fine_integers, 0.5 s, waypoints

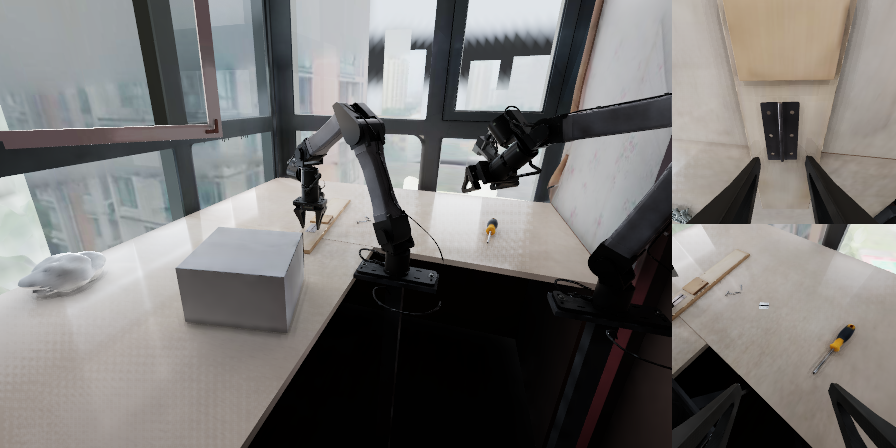R 230 49 206, 59 43 -68, 59 -81 0, 92. L 186 558 38, 0 1 -100, 9 -100 -1, 50. Camera -777 114 446, 88 32 -36, 35 -94 0
23003,4932,20625,-25448,-8231,-11063,9191,18612,55816,3760,-31289,-1452,3,4966

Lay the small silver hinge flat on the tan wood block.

23004,4935,20630,-25447,-8228,-11065,9200,22402,51046,9228,-31371,-2898,-468,5570
